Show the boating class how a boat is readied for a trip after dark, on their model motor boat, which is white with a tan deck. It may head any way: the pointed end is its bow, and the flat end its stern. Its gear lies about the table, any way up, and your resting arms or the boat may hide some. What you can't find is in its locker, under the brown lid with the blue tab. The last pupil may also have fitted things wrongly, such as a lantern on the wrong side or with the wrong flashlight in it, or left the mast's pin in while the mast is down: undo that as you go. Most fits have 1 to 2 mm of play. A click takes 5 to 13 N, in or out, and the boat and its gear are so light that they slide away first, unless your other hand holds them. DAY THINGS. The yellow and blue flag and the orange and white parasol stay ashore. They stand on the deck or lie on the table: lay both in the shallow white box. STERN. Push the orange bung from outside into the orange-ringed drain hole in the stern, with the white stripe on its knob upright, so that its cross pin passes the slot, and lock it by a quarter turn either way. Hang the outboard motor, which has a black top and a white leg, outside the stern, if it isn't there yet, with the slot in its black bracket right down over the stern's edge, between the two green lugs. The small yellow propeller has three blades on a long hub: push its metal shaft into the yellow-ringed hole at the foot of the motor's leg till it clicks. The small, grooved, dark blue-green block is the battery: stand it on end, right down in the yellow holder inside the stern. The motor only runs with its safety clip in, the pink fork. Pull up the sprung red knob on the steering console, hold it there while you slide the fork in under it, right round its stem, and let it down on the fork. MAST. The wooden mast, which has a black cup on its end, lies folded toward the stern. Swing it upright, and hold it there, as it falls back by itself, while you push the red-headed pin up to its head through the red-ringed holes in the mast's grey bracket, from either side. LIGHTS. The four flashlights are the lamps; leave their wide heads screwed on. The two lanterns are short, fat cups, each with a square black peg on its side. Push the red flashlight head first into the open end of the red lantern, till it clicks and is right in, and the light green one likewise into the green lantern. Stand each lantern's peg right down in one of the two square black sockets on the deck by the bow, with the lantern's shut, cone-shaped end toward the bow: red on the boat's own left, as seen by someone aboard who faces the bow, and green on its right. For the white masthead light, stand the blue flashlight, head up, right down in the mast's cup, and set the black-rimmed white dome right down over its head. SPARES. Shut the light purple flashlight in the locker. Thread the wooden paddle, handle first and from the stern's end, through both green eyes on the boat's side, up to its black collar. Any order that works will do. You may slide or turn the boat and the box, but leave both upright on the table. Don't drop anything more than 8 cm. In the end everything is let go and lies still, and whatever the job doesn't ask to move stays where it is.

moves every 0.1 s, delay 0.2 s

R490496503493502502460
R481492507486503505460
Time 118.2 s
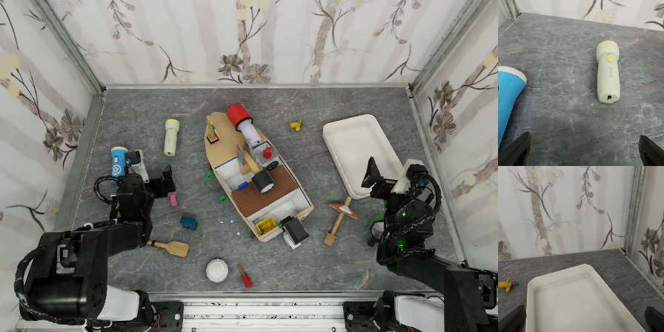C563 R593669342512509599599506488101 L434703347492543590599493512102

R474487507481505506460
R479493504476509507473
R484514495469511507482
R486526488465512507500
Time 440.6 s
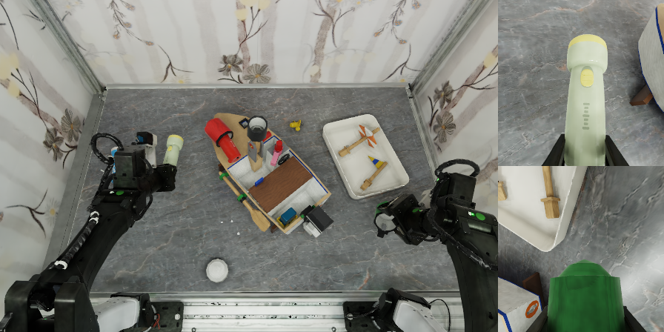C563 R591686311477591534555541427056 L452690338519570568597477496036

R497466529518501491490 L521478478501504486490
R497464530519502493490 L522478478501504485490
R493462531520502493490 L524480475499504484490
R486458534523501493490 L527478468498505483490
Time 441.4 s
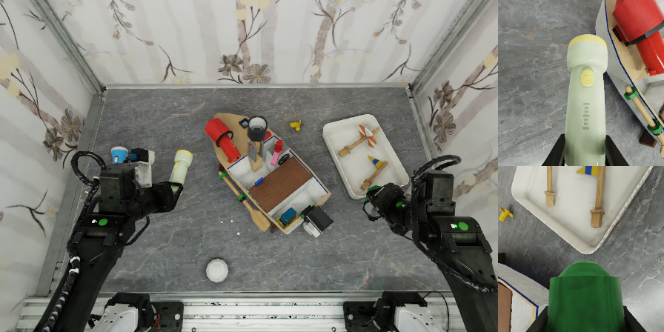C563 R582676318486585551566546441056 L461678320538567563589455494036

R485459527522504500490 L524480477500505485490
R485460525522505502490 L526479477499505484490
R482459524523506503490 L528481475498505483490
R474456522525504504490 L532478469497506482490
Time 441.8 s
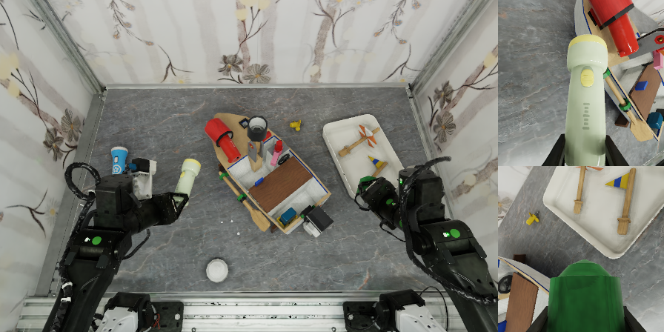C563 R576669322487578562568552449056 L467673311549564560583445492036

R482462520521505505490 L525480478499504485490
R483463518521506507490 L526479478499504484490
R480462517521506508490 L527480477498504483490
R472459515523505510490 L532478471497505481490
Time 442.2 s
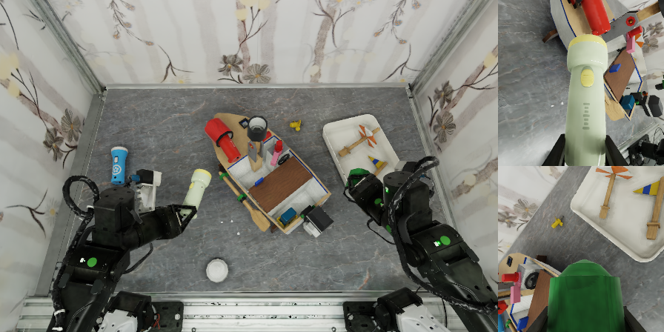C563 R568663325485568572568559457056 L474667301559559556575435490036

R479462514520505509490 L525480480498504484490
R482461513520507512490 L526477481498503483490
R480461511521507513490 L529477480498503483490
R474459508522506515490 L534475475498503481490
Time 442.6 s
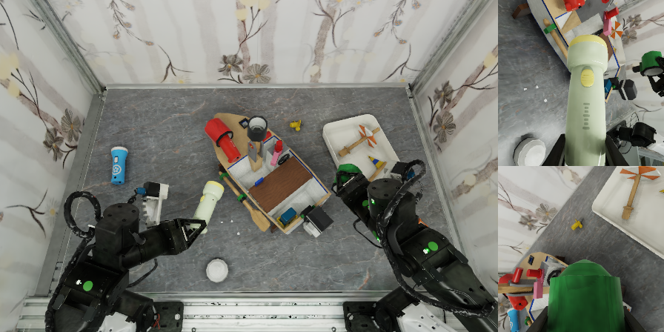C563 R560658325482559579566567465056 L481663291569553550565425489036

R480462508519505514490 L525474486501501483490
R483461508519506516490 L524472491501498482490
R481461506519506518490 L526471492501497481490
R475461502519505519490 L534468483501500478490
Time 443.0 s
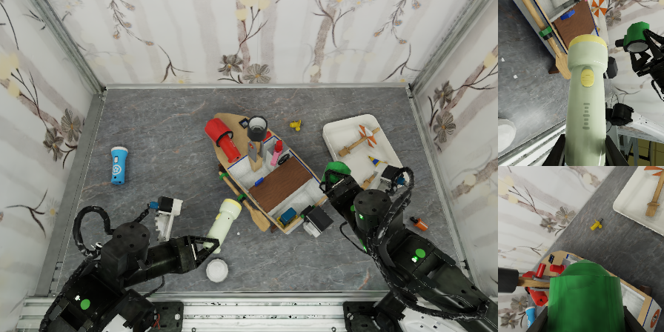C563 R552654325479548585561574474056 L489660280578548541556417490036

R481463502516505517490 L526468491502498481490
R484464502515506519490 L526466496501495479490
R483467500515505520490 L529463496501494477490
R478469497515504522490 L536463488500497475490
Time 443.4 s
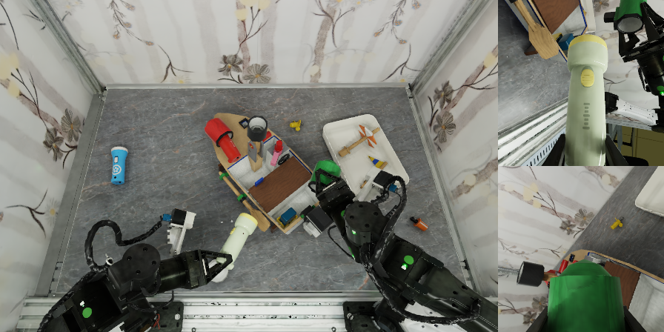C563 R545649323474536590554582482056 L496657272585541534546412491036

R474469493515503526490 L540462494499498474490
R473466490516504530490 L542461506498495474490
R474467487515504534490 L531464513499494477490
R477468487513504536490 L520464510501495480490
